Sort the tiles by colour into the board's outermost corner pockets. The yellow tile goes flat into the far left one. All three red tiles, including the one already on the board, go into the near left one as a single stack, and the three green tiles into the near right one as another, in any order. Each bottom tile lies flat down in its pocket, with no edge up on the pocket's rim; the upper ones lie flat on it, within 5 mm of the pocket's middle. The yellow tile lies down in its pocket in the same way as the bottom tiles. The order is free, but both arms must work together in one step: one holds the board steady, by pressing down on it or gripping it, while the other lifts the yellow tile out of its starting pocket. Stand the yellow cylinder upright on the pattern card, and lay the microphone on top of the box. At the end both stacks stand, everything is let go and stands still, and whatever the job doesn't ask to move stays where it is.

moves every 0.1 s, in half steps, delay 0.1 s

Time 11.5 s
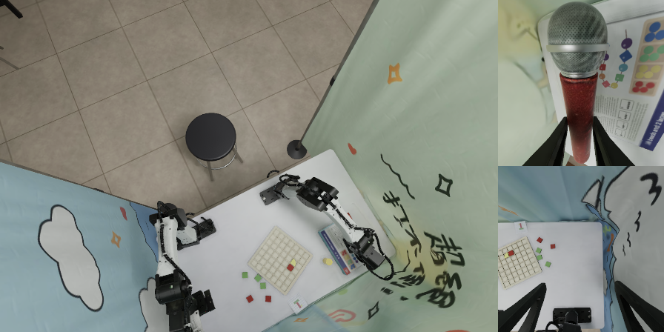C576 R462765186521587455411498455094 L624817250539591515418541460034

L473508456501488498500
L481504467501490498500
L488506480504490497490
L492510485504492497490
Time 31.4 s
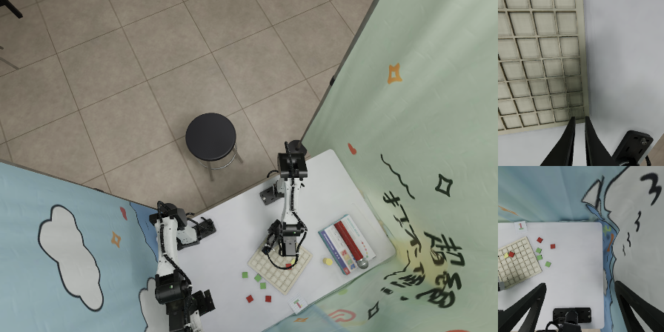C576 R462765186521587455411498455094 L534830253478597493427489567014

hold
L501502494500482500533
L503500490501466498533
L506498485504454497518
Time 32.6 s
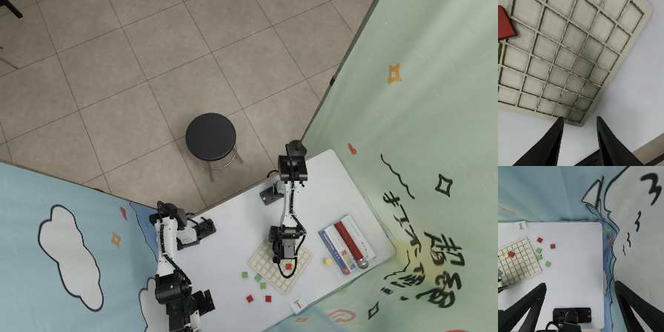C576 R462765186521587455411498455094 L535830250484598491402486517046

L522478446498444490500
L523478444499444488500
L524478442499444488500
L525478443499444488500
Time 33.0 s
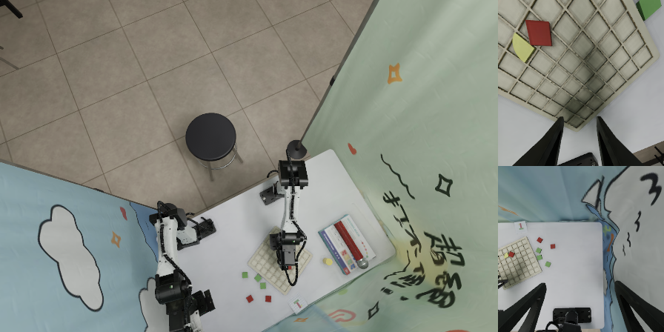C576 R462765186521587455411498455094 L537828243488599489401487490046

L526478446501444489500
L527480449503444490500
L528480451505442491500
L529484459505442491500
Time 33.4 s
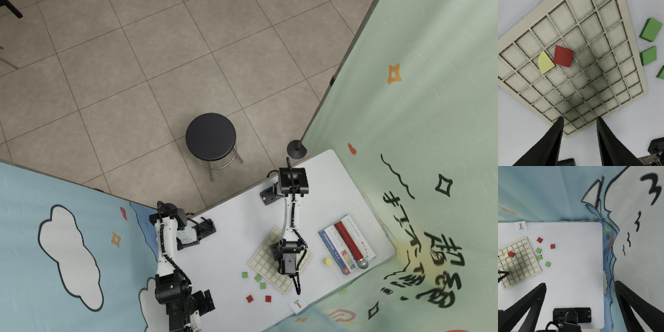C576 R462765186521587455411498455094 L538827235492599488407488465046

L530484461506442492500
L531486462507442490500
L534486461509442491500
L535490464509440491500
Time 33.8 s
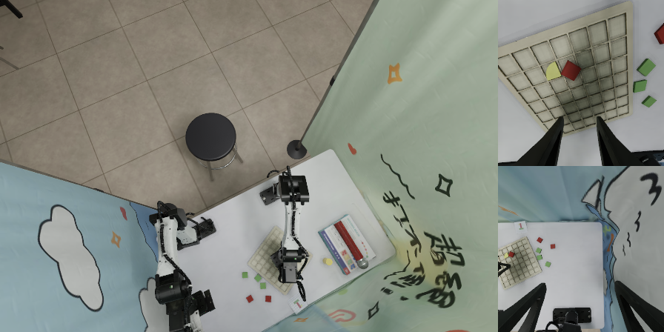C576 R462765186521587455411498455094 L540826228494599489420489441046

L536492467508440493500
L536494471508440493500
L535496473508442493500
L531500476509442491500
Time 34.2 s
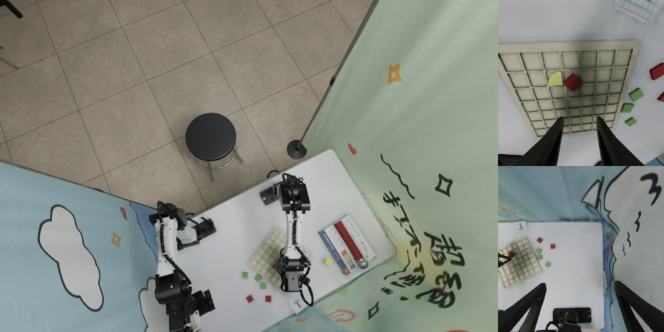C576 R462765186521587455411498455094 L542826222495600491439490421046

L530502477509442491500
L529508484508442493500
L529508488508444493500
L526506493506456492500
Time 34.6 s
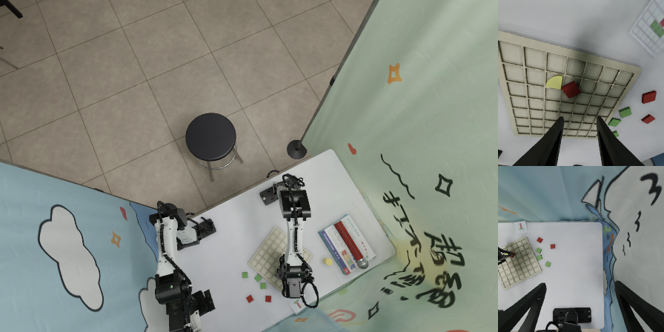C576 R462765186521587455411498455094 L543828218496600494462493408046

L523504494505458491500
L520506497505456491500
L520504497505462491500
L520510497504458493500
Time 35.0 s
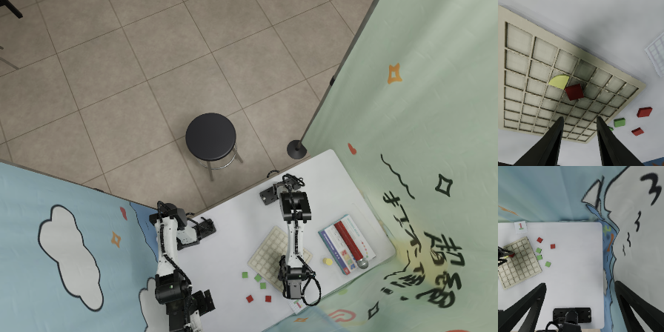C576 R462765186521587455411498455094 L543829218496600495482495402046

L521512495504454493500
L521508495504462493500
L521506495502476492500
L518504496502486492500
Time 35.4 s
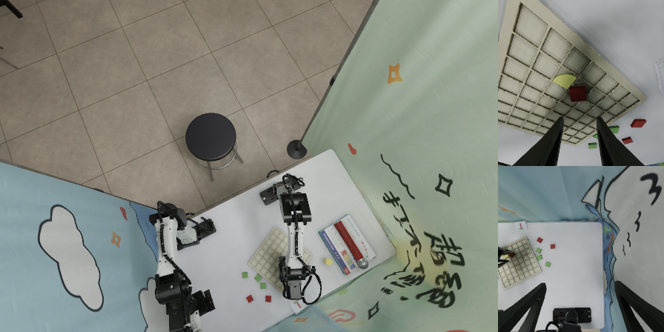C576 R462765186521587455411498455094 L543831218496600497500497400046

L518500496500492491500
L518500496500494491500
L518500496500496491500
L518500496500498491500
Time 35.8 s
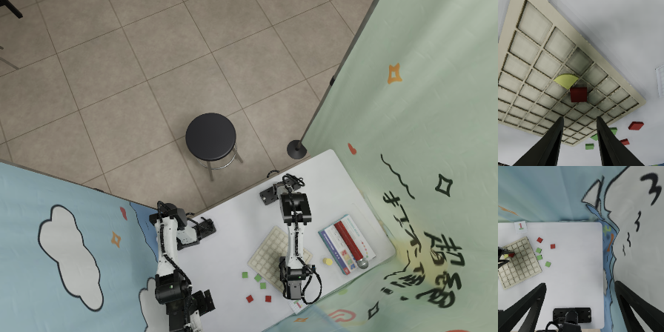C576 R462765186521587455411498455094 L544831218496600497503497400046

L518502496500498491500
L517502498502498492500
L517502498502498492500
L517500498502498492500
L519500499502498492500
L517502498502498492500
L517500498502498492500
L517502498502498492500
L517502498502498492500
L517500498502498492500
L517502498502498492500
L517502498502498492500
L517500498502498492500
L517502498502498492500
L517500498502498492500
L517502498502498492500
L517502498502498492500
L517500498502498492500
L519486499502500492500
L523472499503500490500
L523478499503500490500
L521488500503500490500
L520502506505500491500
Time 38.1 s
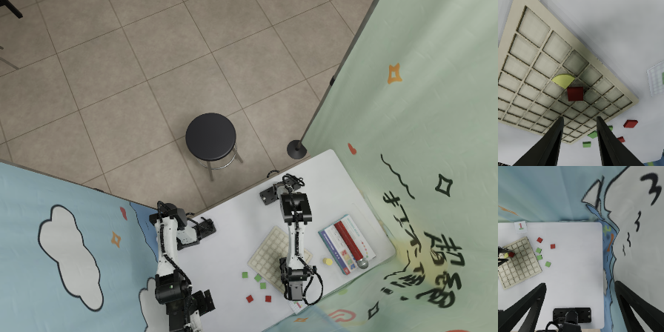C576 R462765186521587455411498455094 L544829217496600495504495400046

L519508508505500491500
L519514508505500491500
L519514508505500491500
L519514508505500491500
L518510505505500491500
L518510505505500491500
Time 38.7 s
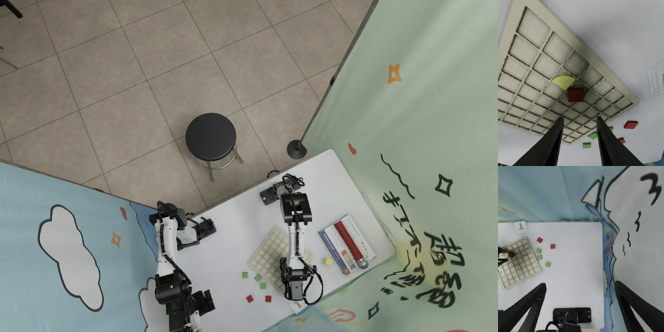C576 R462765186521587455411498455094 L545830217496600495505496400046

L518510505505500491500
L518510505505500491500
L518510505505502491500
L518508505505500491500
L518508505503500490500
L516504504503500490500
L516504504502502492500
L515504506502502492500
L515504506502502492500
L515504506502502492500
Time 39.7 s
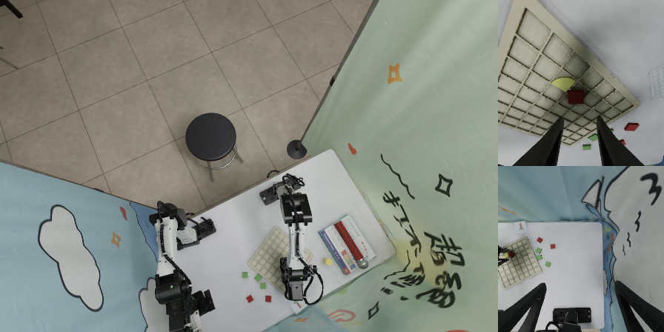C576 R462765186521587455411498455094 L545830217496600496505496400046

L514504503502502492500
L514502503502502492500
L514502503502502492500
L514502503502502492500
L514502503502502492500
L514502503502502492500
L513502505502502492500
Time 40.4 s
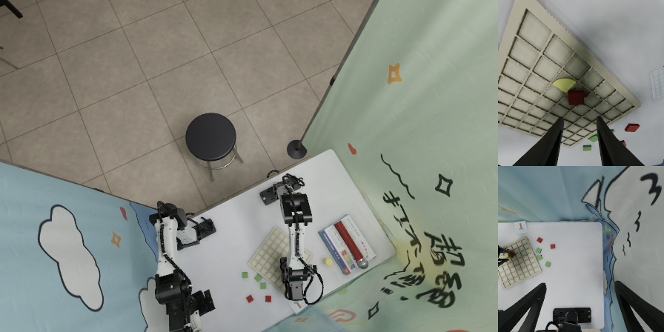C576 R462765186521587455411498455094 L545831217497600496505496400046

L510502503
L505502503
L503502504
L503502504
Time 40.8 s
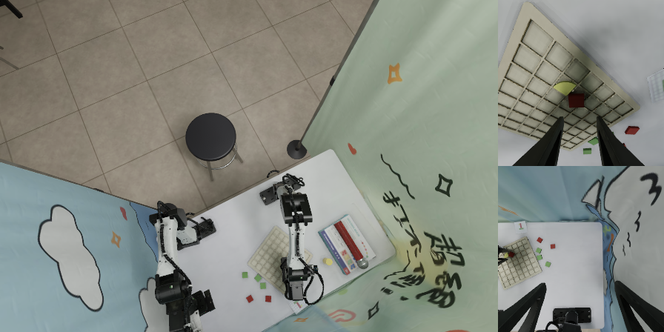C576 R462765186521587455411498455094 L547831217499600496505496400046

hold
L501504498
L501506494502502501500
L500512496504502500500
L500514496504502500500
L500510496504502502500
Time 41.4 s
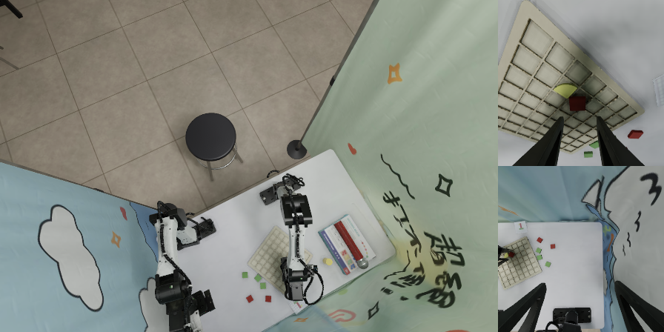C576 R462765186521587455411498455094 L547833218500600499504499400046

L500508496504502502500
L500508496504500502500
L498504495
L498504495502502501500
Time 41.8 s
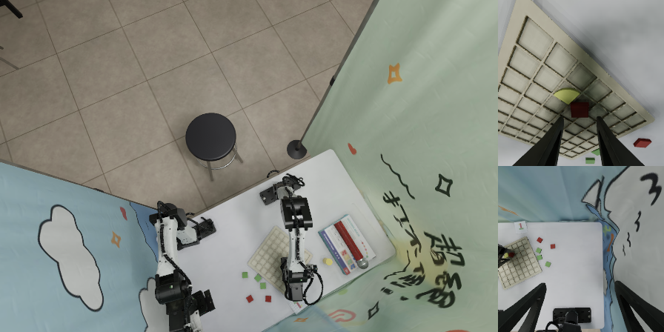C576 R462765186521587455411498455094 L547835219499600502504502400046

L497506496502502501500
L498504495
L497508496504500502500
L497510496504502500500
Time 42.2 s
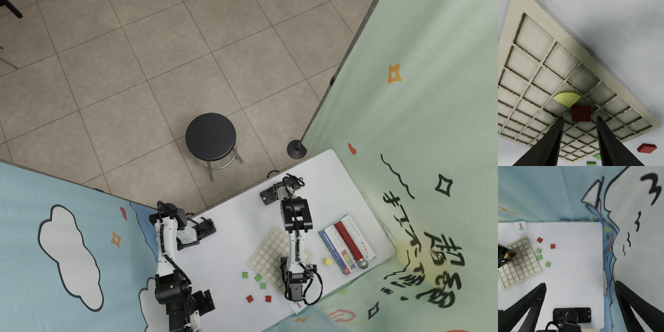C576 R462765186521587455411498455094 L547837219499600504504504400046

L497508496
L497508496502500501500
L500500500
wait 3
L499500497500500500470
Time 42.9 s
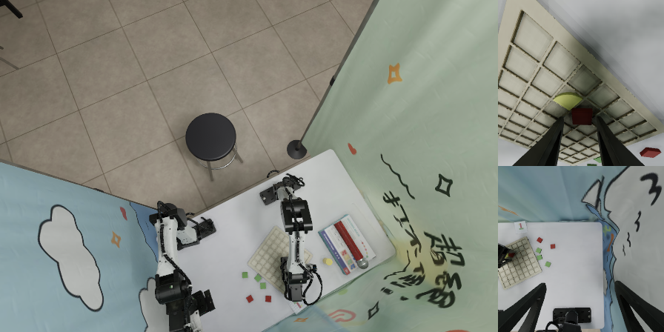C576 R462765186521587455411498455094 L547838219499600505504505400046

L499500493500500500470
L500486491496500500483
L499468488491500500493
L501456485487500500493
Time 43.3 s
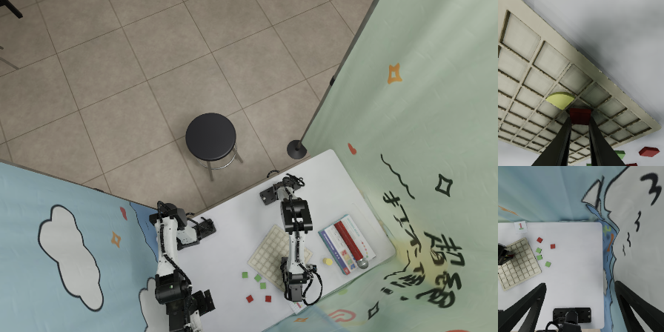C576 R462765186521587455411498455094 L547838219499600504504504400024

L500442482482500500493
L496430495482500500490
L491420509483500498490
L481426535483514502490
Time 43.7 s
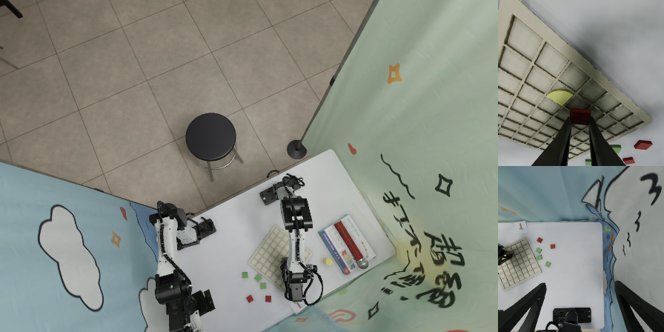C576 R462765186521587455411498455094 L547834218499600500504500400024

L471440564486528504490
L463458587489540508490
L455466585487548511490
L457474556487540511490
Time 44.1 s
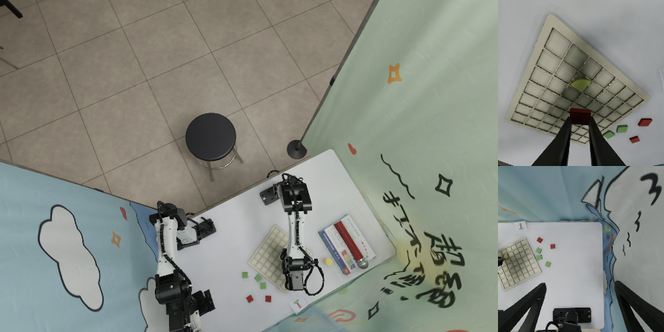C576 R462765186521587455411498455094 L546827228499600495495495400024

L452480552486542513490
L450486555484544514490
L454488548486538513490
L453488550483540516490
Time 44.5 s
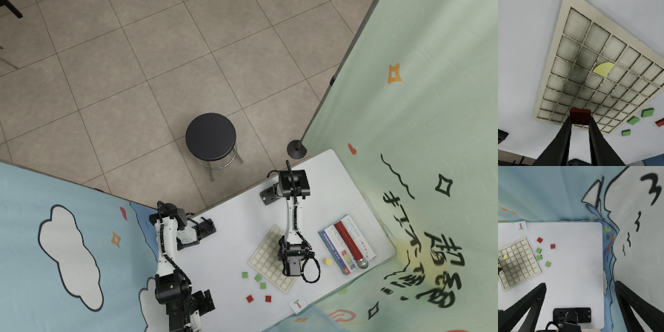C576 R462765186521587455411498455094 L542827239495600494478493403024

L452494547482544517490
L456498545485538515490
L456498536484540517490
L458500528484540517490
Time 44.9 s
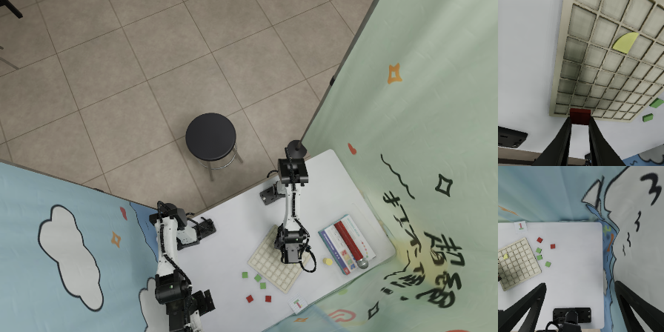C576 R462765186521587455411498455094 L539828248489599492463489408024

L462504530487538516490
L465506522486538518490
L468506513484536517490
L471506507484534517490
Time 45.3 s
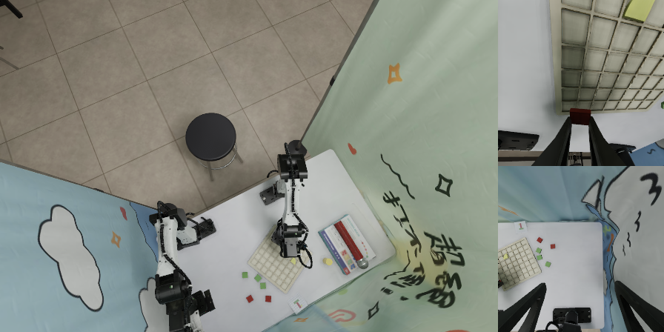C576 R462765186521587455411498455094 L536830254483598494449486415024

L474502502485528515490
L481500497488518514490
L486500497492510511490
L489504499497504510490
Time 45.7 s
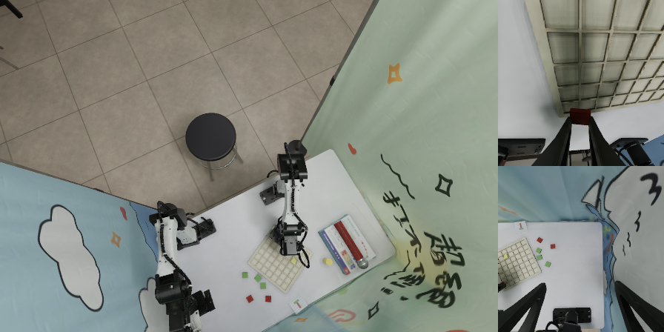C576 R462765186521587455411498455094 L535833256479598495441483421024

L492508502502502510490
L491508504502500510490
L488504501500500509490
L487498500497502510490
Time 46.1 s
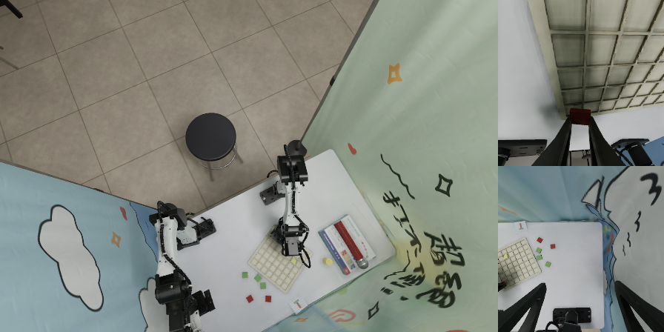C576 R462765186521587455411498455094 L535834256478598497441484421024

L486498497495502509490
L486496497495502509490
L486496497495502509490
L486496497495502509490
L486496497495502509490
L485496499496502507490
L486496497496502507490
L488498498496502507490
L488498498496502507490
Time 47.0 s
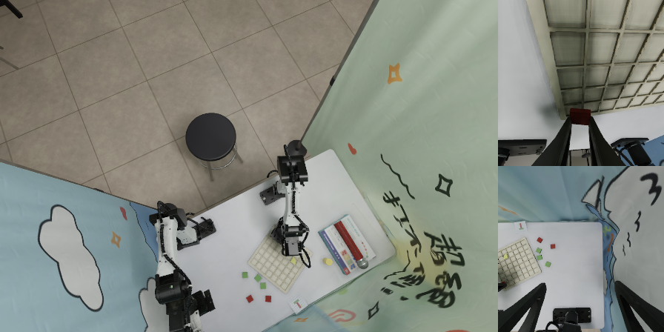C576 R462765186521587455411498455094 L535834256477597497441484421024

L489498499496502507490
L489498499497502505490
L489498499497502505490
L491498500497502505490
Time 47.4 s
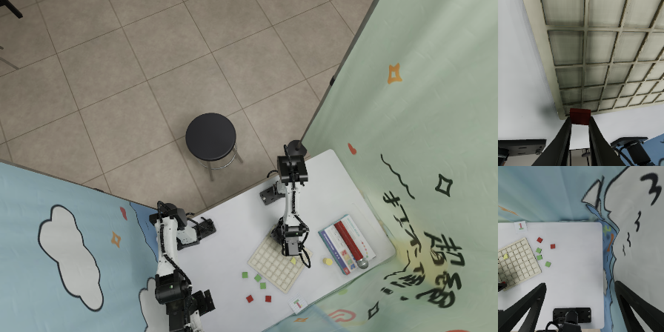C576 R462765186521587455411498455094 L535834256476597497441483421024

L491498500497502505490
L491498500
L491498500
L491498500
L492498498
L495498497
L496498498
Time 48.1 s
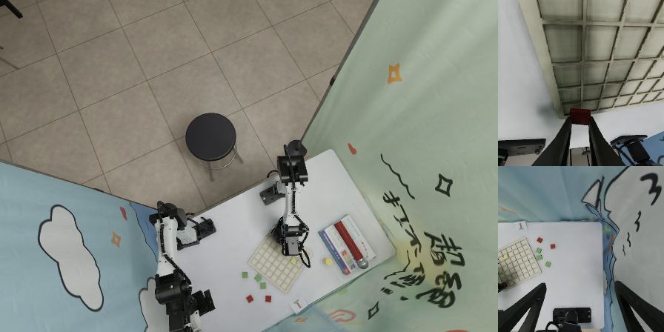C576 R462765186521587455411498455094 L534834256475597497441482421024

L496498498
hold
L499496497
L499496497
L495500502503496499490
L490502506507492499490
L486504509513486500490
L488504510513488500490
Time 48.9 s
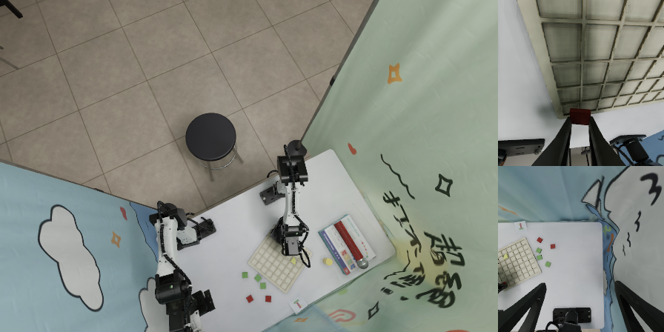C576 R462765186521587455411498455094 L534834257474597497442482420024

L491504509511490501490
L492502507509494500490
L494504508509496500490
L493506510511496501490
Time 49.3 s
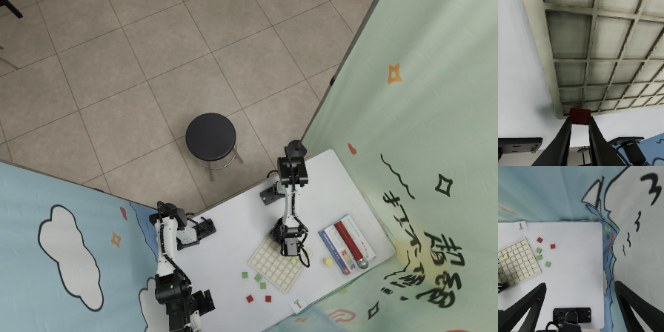C576 R462765186521587455411498455094 L533835257474597500445485418024

L493506510511496501490
L493506510511496501490
L493506510509498500490
L494506511510498498490
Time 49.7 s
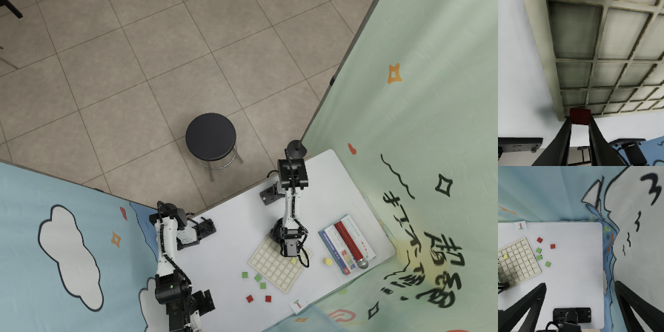C576 R462765186521587455411498455094 L533837258474596503446487417024

L494506511512498499490
L494508511512498499490
L500500500500500500490
hold
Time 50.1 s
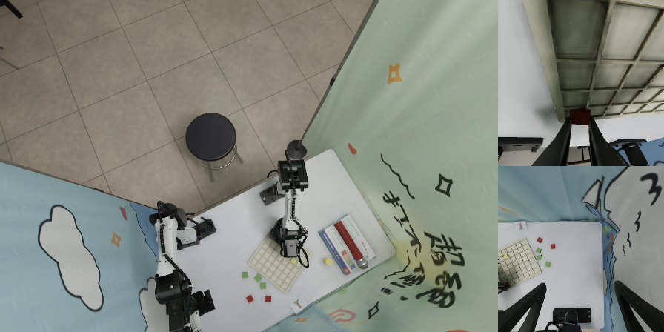C576 R462765186521587455411498455094 L533837258474596504446489417024

hold
hold
hold
L498498499
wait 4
L503498499
L507496499498500499490
L509496500
L511496501
L514496503498498499490
L516498504
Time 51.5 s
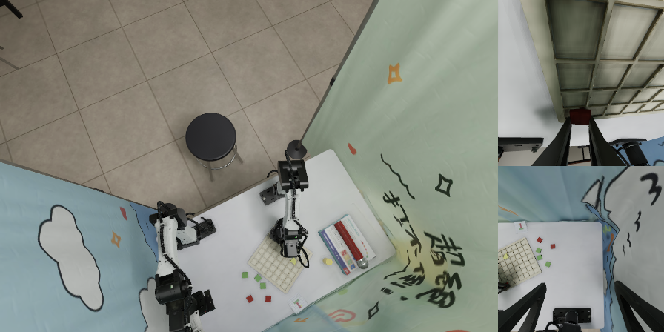C576 R462765186521587455411498455094 L533837258473596504445488417024

L513498505
L512498504
L511498506
L509498505
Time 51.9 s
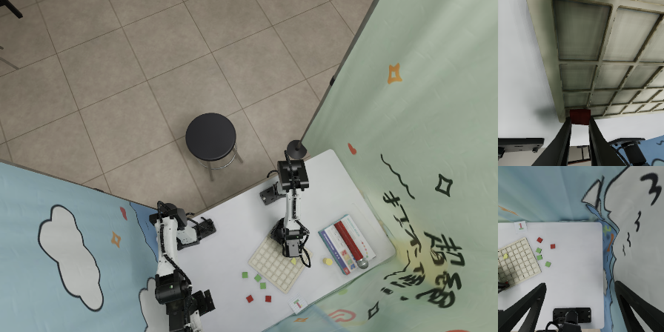C576 R462765186521587455411498455094 L534837258472596503446487417024

L509498505
L509498505
L509498505
L509498505
L509498505
L509498505
L507498504
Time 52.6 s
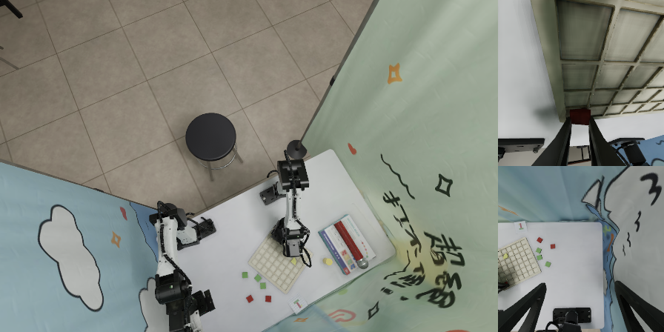C576 R462765186521587455411498455094 L534837258472596503446487417024

L504498505
L503498504
L503500504
L503500504
L503498504
L503500504
L503500504
L503500504
L503498504
L503500504
L503500504
L503498504
L503498504
L503500504
L504500505
L508500506
L510500507
L511500508
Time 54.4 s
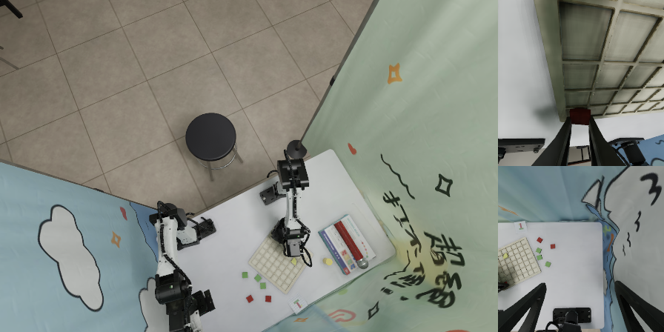C576 R462765186521587455411498455094 L535837258472596502446486417024

L511500508503502499490
L511500508
L507500508
L503500506
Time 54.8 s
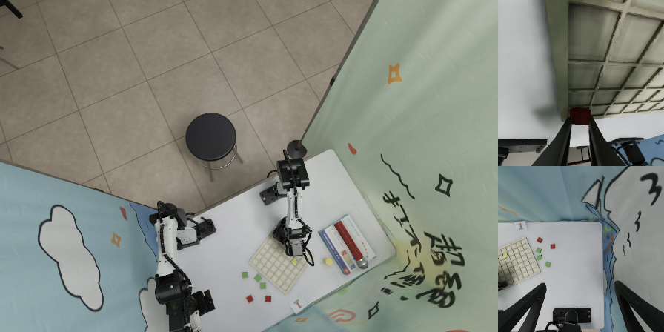C576 R462765186521587455411498455094 L536837258472596502446486417024

L501500507
L503500506
L503500506
L503500506
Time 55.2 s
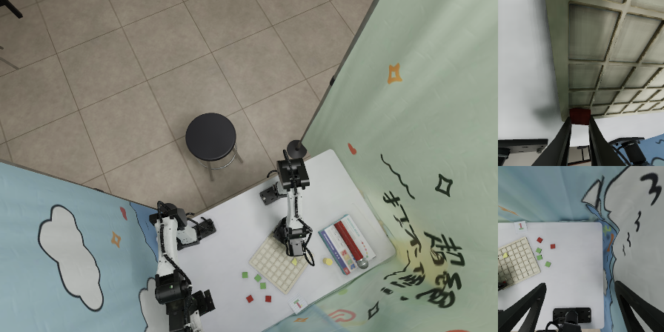C576 R462765186521587455411498455094 L537837258472596502446486417024

L502500505
L502500505
L502500505
L502500505
L502500505
L502500505
L502500505
L502500505
L502500505
L502500505
hold
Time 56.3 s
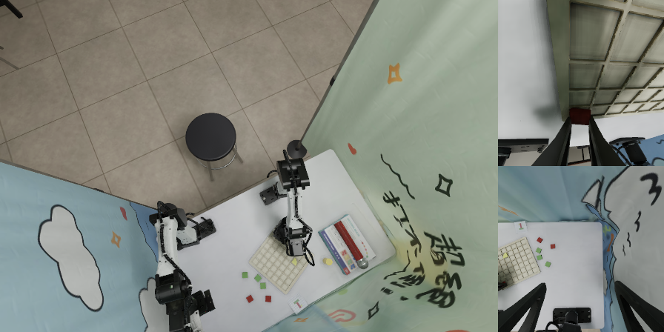C576 R462765186521587455411498455094 L537837259472596502446486417024

hold
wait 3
L504500497498502499490
L505500496496504500490
L507500495494504499490
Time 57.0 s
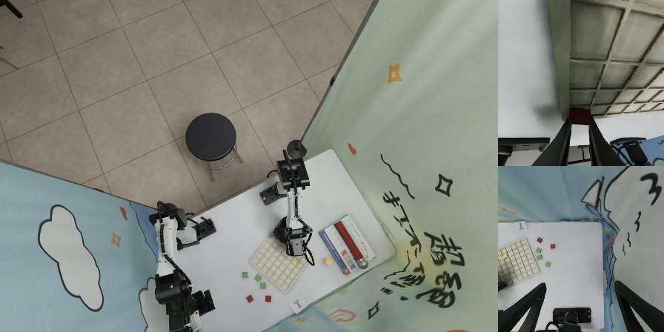C576 R462765186521587455411498455094 L537837259473596503445487417024

L508500493494504499490
L505500491494504499490
L502500492494502499490
L502500492494502499490
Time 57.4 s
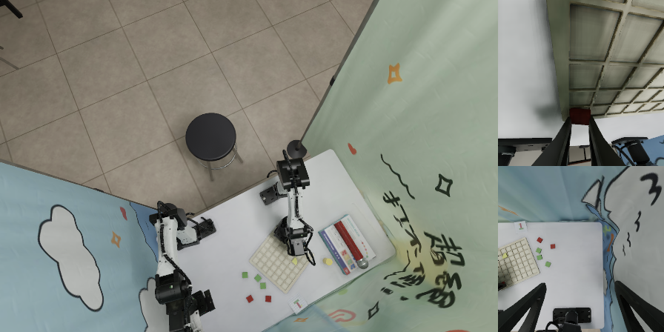C576 R462765186521587455411498455094 L538837259473596503444487418024

L502500492494502499490
L502500492
L502500492
L502500492
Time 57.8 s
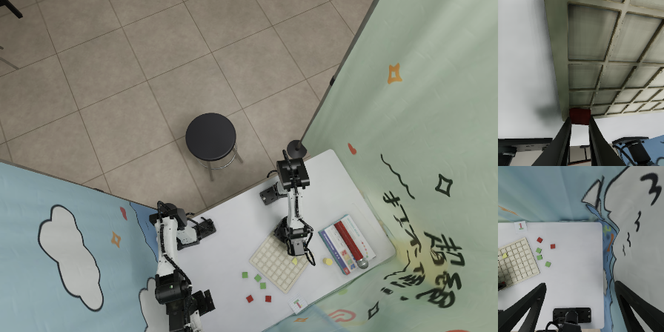C576 R462765186521587455411498455094 L538837260473596503443487419024

L502500492
L502500492
L502500492
L502500492
L500500491
L499500493
L499500493
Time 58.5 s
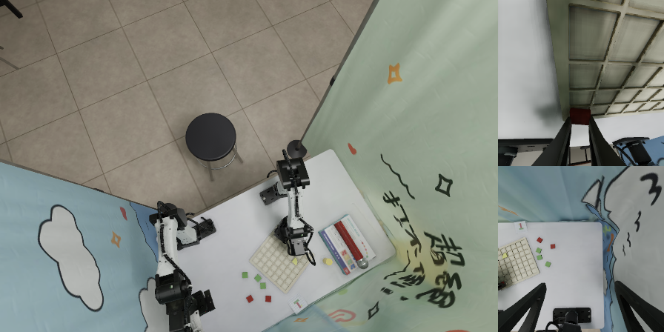C576 R462765186521587455411498455094 L538836259473596503443486419024

L499500493
L498502492
L498502492
L498502492
L498502492
L498502492
L498500492
L499500493
L499500493
L497500494
L498500495
L500490491491500500490
L502478488486500497490
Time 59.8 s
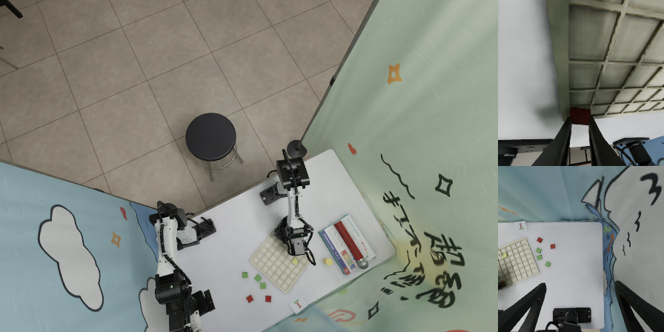C576 R462765186521587455411498455094 L538837259474596502443486419024

L502470483481500497490
L502468483481500497490
L494476490488500498490
L485482494
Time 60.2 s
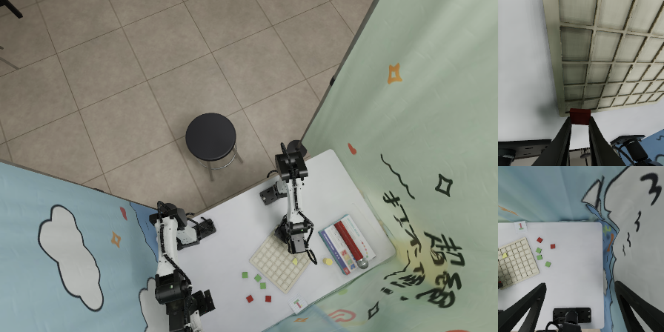C576 R462765186521587455411498455094 L539833257475597492443479421024

L480490496497504501490
L474498498498508504490
L480498499498506504490
L487504500501502503490
